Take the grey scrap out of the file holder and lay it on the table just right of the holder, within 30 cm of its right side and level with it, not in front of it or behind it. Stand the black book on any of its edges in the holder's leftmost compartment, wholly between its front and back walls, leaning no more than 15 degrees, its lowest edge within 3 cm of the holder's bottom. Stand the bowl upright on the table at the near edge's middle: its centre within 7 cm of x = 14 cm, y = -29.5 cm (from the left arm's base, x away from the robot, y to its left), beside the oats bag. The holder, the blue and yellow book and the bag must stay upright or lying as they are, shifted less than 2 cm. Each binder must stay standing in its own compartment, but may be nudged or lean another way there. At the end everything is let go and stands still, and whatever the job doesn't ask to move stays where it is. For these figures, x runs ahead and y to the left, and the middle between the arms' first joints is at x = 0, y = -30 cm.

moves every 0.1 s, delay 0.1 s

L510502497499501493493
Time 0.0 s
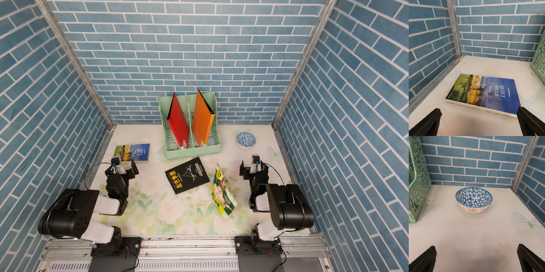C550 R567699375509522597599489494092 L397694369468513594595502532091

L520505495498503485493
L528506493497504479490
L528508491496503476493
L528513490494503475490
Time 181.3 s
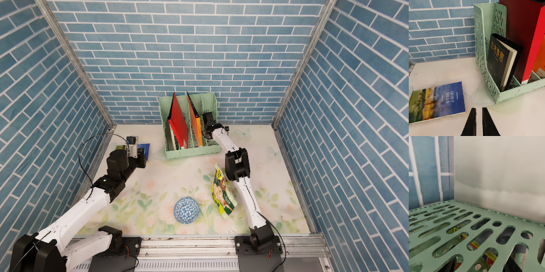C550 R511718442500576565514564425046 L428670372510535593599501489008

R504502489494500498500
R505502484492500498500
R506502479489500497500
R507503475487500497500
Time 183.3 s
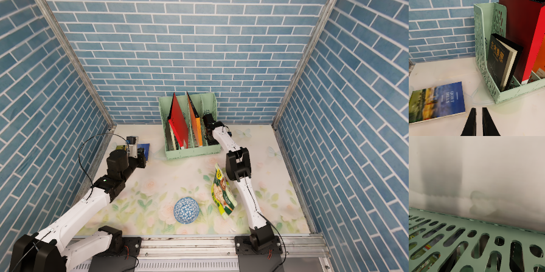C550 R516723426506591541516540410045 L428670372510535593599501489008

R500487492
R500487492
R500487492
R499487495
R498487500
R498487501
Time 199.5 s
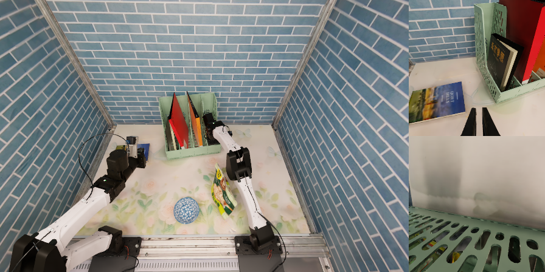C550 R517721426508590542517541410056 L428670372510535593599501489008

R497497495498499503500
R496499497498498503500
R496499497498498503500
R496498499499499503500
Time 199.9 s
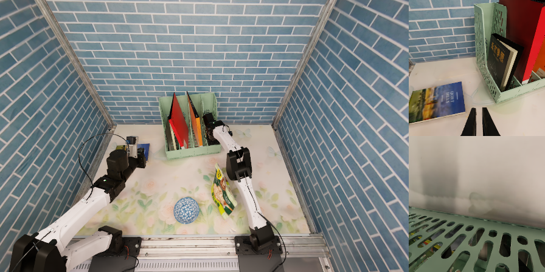C550 R517721424508591540517539409057 L428670372510535593599501489008

R496497500500499503500
R496497501500499503500
R496497501
R497497501
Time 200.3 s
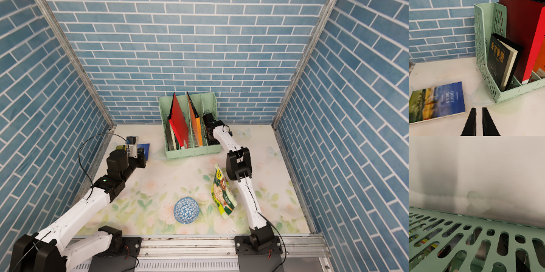C550 R517721424507592540517538409057 L428670372510535593599501489008

R498497502
R499498501
R499498501
hold
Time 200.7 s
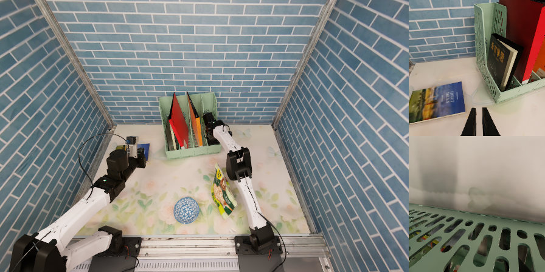C550 R516720424505592540517538409057 L428670372510535593599501489008

hold
R500490504503500500495
R500481507506500500495
R498473516511500501492
R497468524515500502495
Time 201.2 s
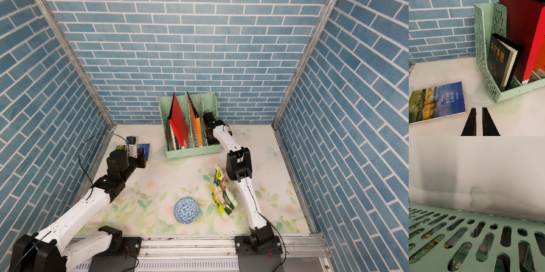C550 R516718424505591541516540410052 L428670372510535593599501489008

R497474532518500502500
R496483536519500501500
R496493536518500500500
R497500535517500500500
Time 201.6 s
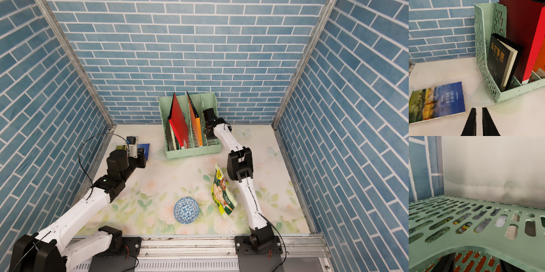C550 R513710432500584555514554417048 L428670372510535593599501489008

R499511530513500499500
R500521524509501498500
R502526517505501497500
R504535512501501497500
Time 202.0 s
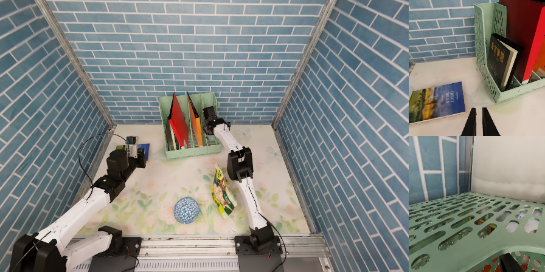C550 R511705440497575567513566426048 L428670372510535593599501489008

R505539508499501496500
R505538507499501496500
R505538505498501496500
R505539504498501496500
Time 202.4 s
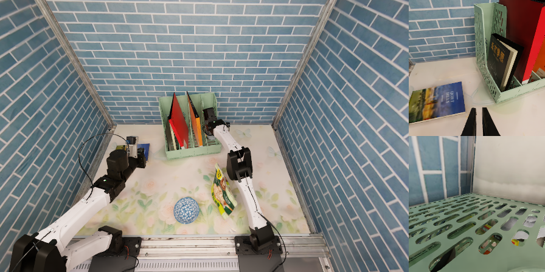C550 R511707442497573568512568428048 L428670372510535593599501489008

R506541502497501496500
R506542502496501496500
R506541502496501496500
R505538502497501496500
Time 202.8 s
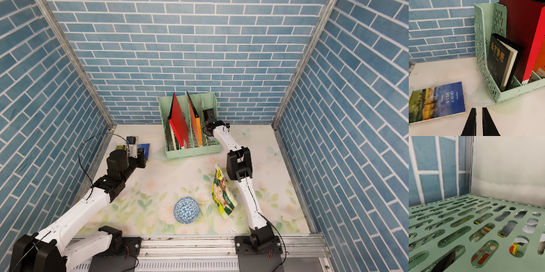C550 R511709442497573568512568427048 L428670372510535593599501489008

R504534502497501496500
R504530502498501496500
R504530502498501496500
R504529502498501496500
R504529502498500496500
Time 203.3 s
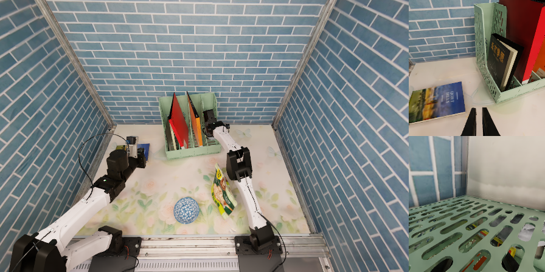C550 R511711442498574567512567427048 L428670372510535593599501489008

R503526501497500497500
R503517500
R502506500
R502505499
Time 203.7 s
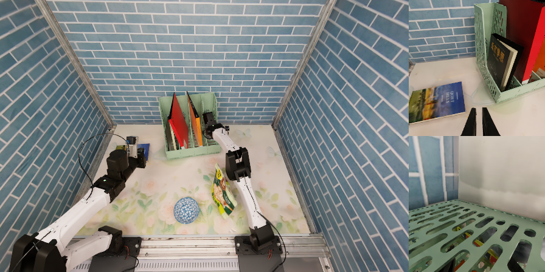C550 R512717443499575567514566426048 L428670372510535593599501489008

R502505499
R502505499
R502505499
R502505499
R502504499
R502504498
R502504498
R502504498
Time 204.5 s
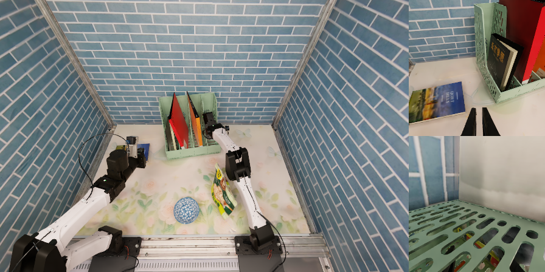C550 R512717443500574567514566426048 L428670372510535593599501489008

R502504498
R501504498
R501504498
R501504498
R501503498
R501504498
R501503498
R501504498
R500505498
R501506497498500499500
R501508495497500499500
R501508494496500499506
R501508493496500499506
R502509490495500499505
R502510488493500498500
R503510485492500498500
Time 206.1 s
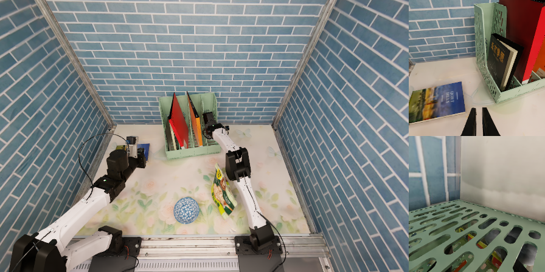C550 R512717443499574567514567427054 L428670372510535593599501489008

R503510483491500498500
R503511482490500498500
R504511480489500498500
R504510478488500498500
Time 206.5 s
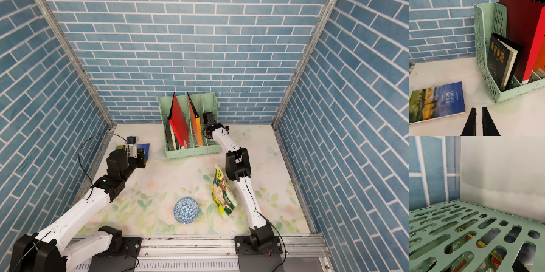C550 R512717443500574567514566427054 L428670372510535593599501489008

R504510477488500498500
R504510476487500498500
R504509475487500498500
R504509474487500498500
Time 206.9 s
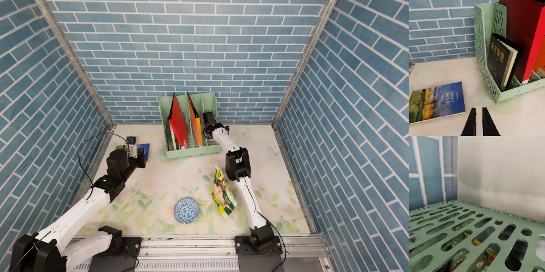C550 R512717442500576565514564425054 L428670372510535593599501489008

R504508476488500498500
R503508477488500498500
R503508477489500498500
R503508478489500498500
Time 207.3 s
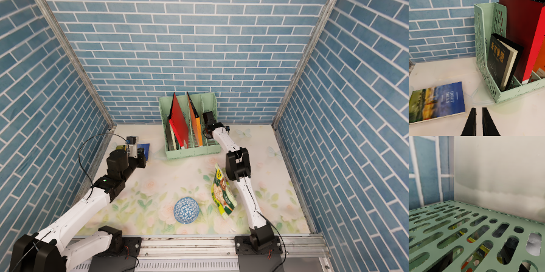C550 R512717441501578563515562423054 L428670372510535593599501489008

R502508481490500499500
R502507481491500499500
R502507482491500499500
R501507483492500499500
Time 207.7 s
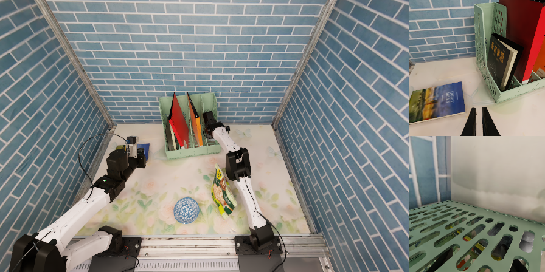C550 R513717440501579562515561422054 L428670372510535593599501489008

R501507483492500499500
R501507484492500499500
R501496489497500500500
R500484495502500501500
R501474496504501500506
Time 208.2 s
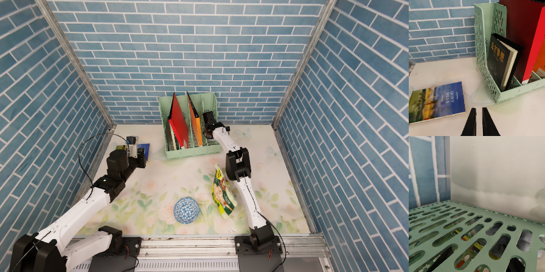C550 R513717439501579562515561422054 L428670372510535593599501489008

R501463499505502499506
R502456499508503498513
R502447499513504498510
R502445497517505498516
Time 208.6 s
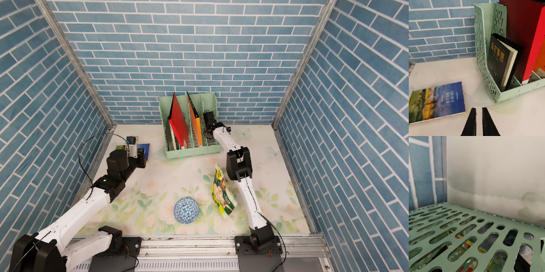C550 R515717436504580559516558420067 L428670372510535593599501489008

R503441499520506499511
R502436508525506500514
R500435514527506501508
R500438516525505502500
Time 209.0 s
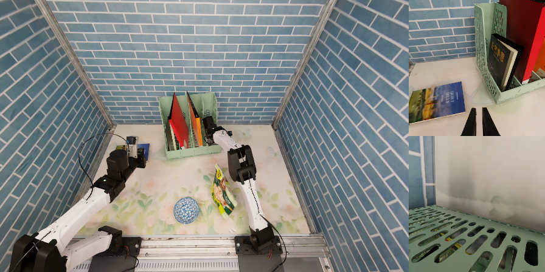C550 R517718429510579560517558420086 L428670372510535593599501489008

R499443516523505502500
R499448515521504503500
R499452513519504502500
R499455511516503502500
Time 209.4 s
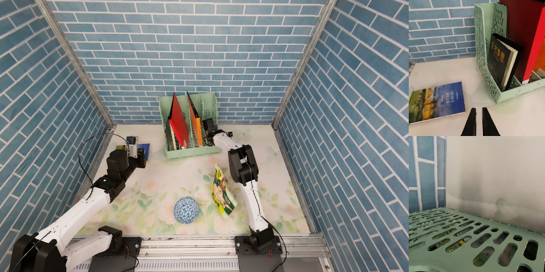C550 R518716430512573567515565426088 L428670372510535593599501489008

R499457511514502502500
R498459510513502502500
R498459510512502502500
R498459509512502502500
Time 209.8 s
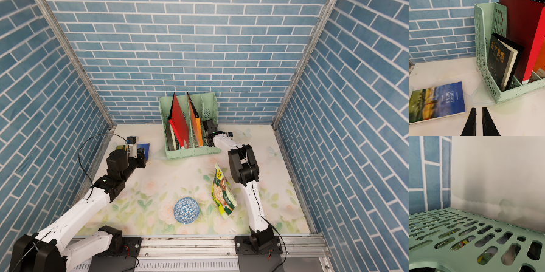C550 R518715430513571569514568428088 L428670372510535593599501489008

R498460509511502502500
R498460509511502502500
R498461509511501502500
R498464509510501502500
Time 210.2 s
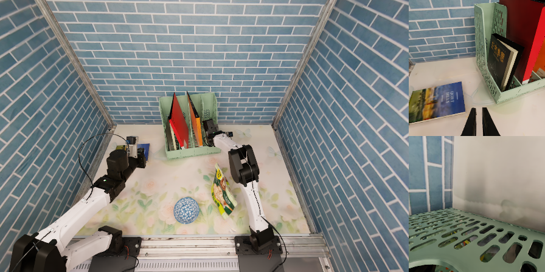C550 R518713430514570570514569429088 L428670372510535593599501489008

R497472508508500501500
R497482506505500501500
R497483506505500501500
R498490505504500500500
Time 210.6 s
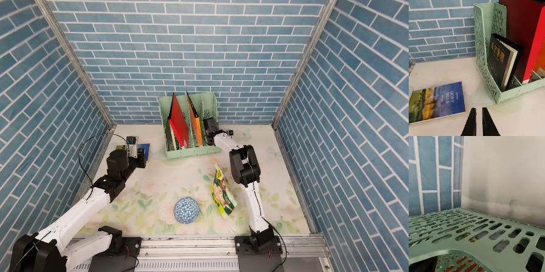C550 R518710431514568572513571431088 L428670372510535593599501489008

R498498504502500500500
R498505503501500500500
R498512502499500500500
R498518501498500499500
R499523500497500499500
R499528500496500499500
R499532499495500499500
R499532499495500499500
R498533498495500499500
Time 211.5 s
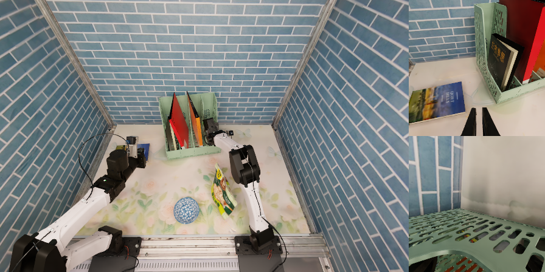C550 R519710431514567573513571431088 L428670372510535593599501489008

R498535497494499499500
R498536497494499499500
R498538496493499499500
R498541496493499499500
R498543495492499499500
R498545495492499499500
R498545494492499499500
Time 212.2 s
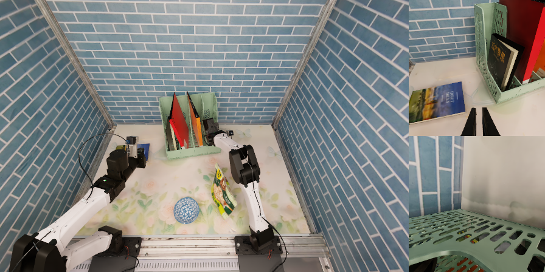C550 R519710432515567573513572432088 L428670372510535593599501489008

R498545494491499499500
R498546493491499499500
R498546493491499499500
R498546492491499499500
R498546492490499499500
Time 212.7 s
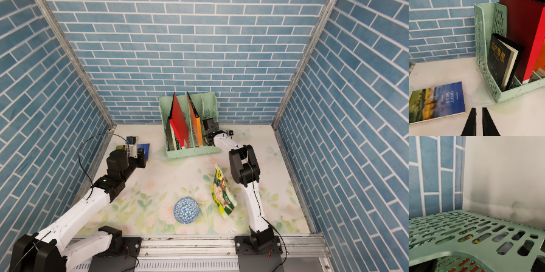C550 R519710432515566574512573432088 L428670372510535593599501489008

R498543492490499499500
R498534492492499499500
R498519494494499500500
R498515494495499501500
